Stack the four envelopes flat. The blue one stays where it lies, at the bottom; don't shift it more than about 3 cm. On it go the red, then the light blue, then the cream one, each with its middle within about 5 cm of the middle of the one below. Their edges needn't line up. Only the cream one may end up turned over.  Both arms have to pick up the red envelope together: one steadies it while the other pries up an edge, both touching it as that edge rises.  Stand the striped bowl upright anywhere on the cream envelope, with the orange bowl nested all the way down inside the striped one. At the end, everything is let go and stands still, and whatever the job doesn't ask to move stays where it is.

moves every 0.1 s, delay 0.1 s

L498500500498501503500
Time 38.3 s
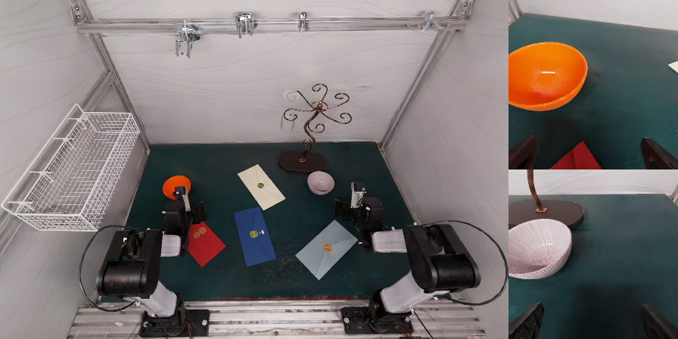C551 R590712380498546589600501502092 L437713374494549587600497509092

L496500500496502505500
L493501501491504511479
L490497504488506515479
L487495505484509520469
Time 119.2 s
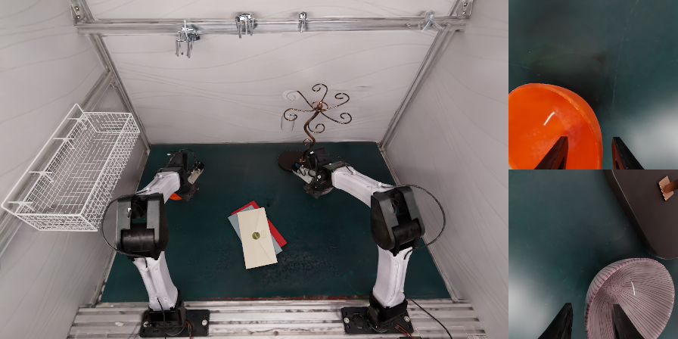C551 R559714394499590543565468569032 L429714389486591539582533453034

R503513499497500499483 L505507498499499499481
R503512499497500499488 L505505498500499499488
R503512499497501499479 L505505498500499499479
R502512499497501499485 L505505498500499499485
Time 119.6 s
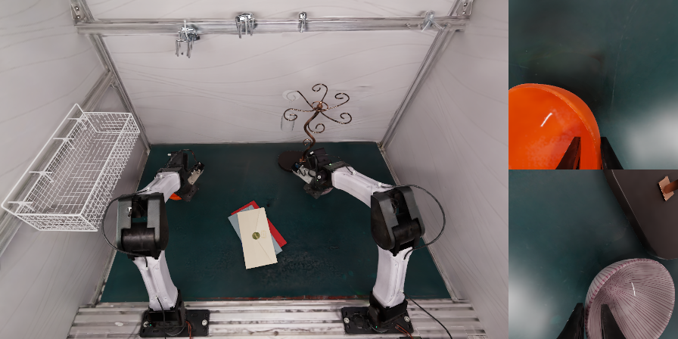C551 R559714394499590543565468569004 L429715389486591539582533453004

R503511499 L505505498
R502510500 L505504498
R502510500 L503504498
R502509499 L503503497
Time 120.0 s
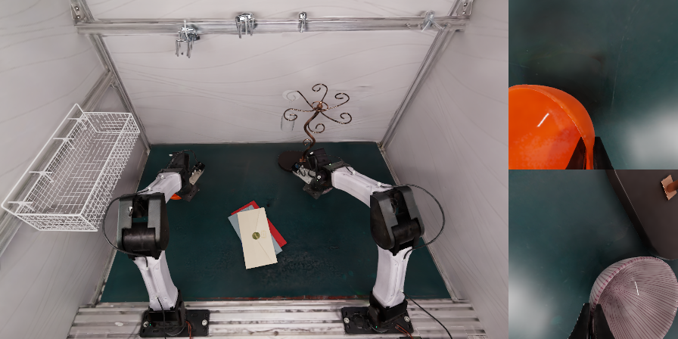C551 R559715394499590543565468569003 L430715390484591539582534454004

R502508499 L503502496
R503507498497500499498 L503501495498501498496
R503503496496500499498 L503497494497501498496
R504499495495500499498 L503492492496501498496
R504489494495501499498 L503483492496501498496
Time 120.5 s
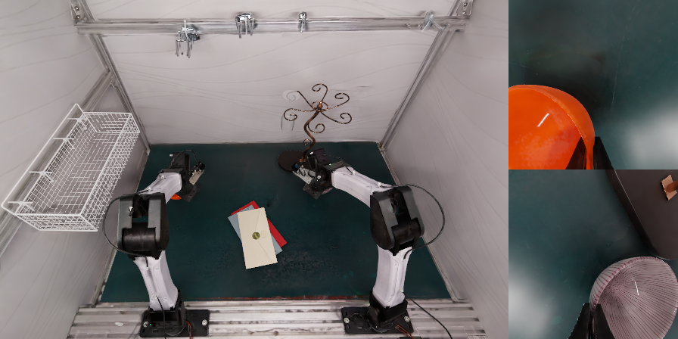C551 R559715394499591542565468569003 L430715390484590539582534455004

R505480494495501498498 L503473492496501498496
R504472495497501499498 L502465495
R501465500 L501458500501501499496
R499465506503501501498 L499458506505501500496
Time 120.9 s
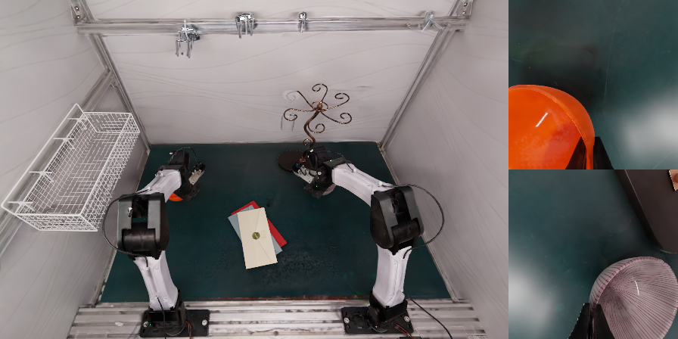C551 R560712392501593536564472571003 L431712387486593533583529452004

R498467509506501502498 L499461508507500500496
R498473508506501502498 L498466507507500501496
R498478506505501502498 L498469507507500501496
R498478506505501502498 L498471507507500501496
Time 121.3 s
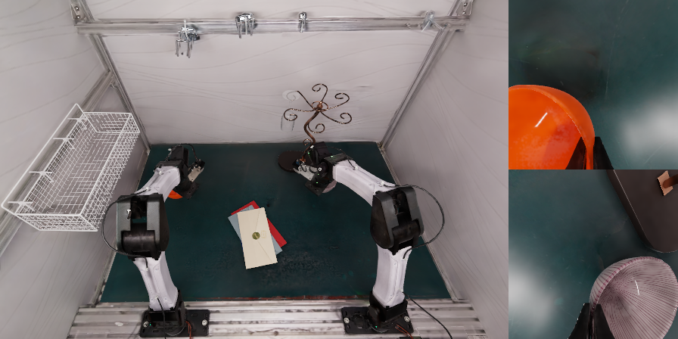C551 R560710392501593536564472571003 L431710387487593533583529452004

R498477507505501502498 L498471507507500501496
R498477507506501502498 L498471507507501501496
R498477508506501502498 L498471507507501501496
R498479507506501502498 L498473508506501501496
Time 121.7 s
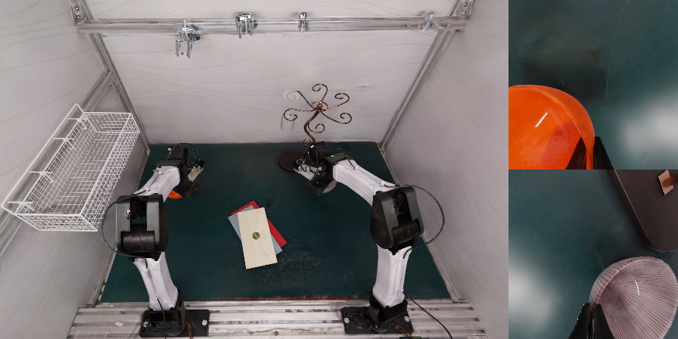C551 R559709393501593537564471571003 L431707388486593535583530453004

R498482505505500502498 L499482506504501501496
R499485503504500502498 L499495502
R499488502503500501498 L499504498
R499493502 L499506497
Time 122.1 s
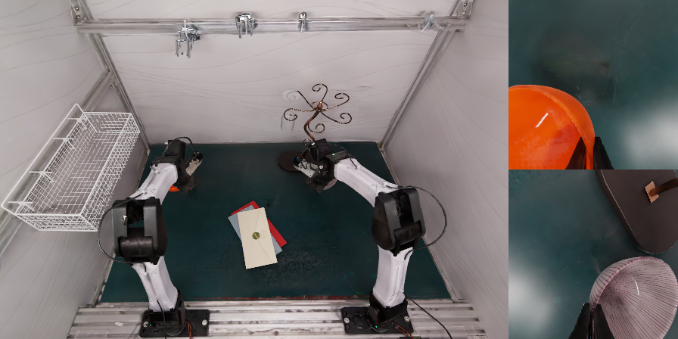C551 R559705394500592540565470570003 L431701390486591540583533454004

R500498501 L499506498
R500502500 L500505499
R500502499 L500505499
R500503499 L500505499
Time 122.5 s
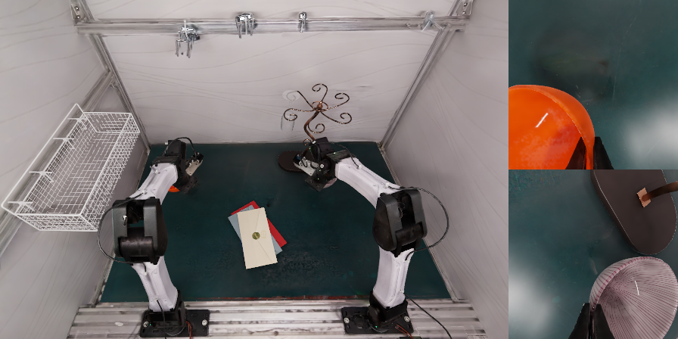C551 R559703394499591541565469569003 L431702389486591539582533454004

R500503499 L500505499
R500503499 L500505499
R500502499 L500505499
R500502499 L500505499
R500502499 L500504499
R500502499 L500503500
R500502499 L500503500
R500502499 L500503501
R500502499 L500502501
R500502500
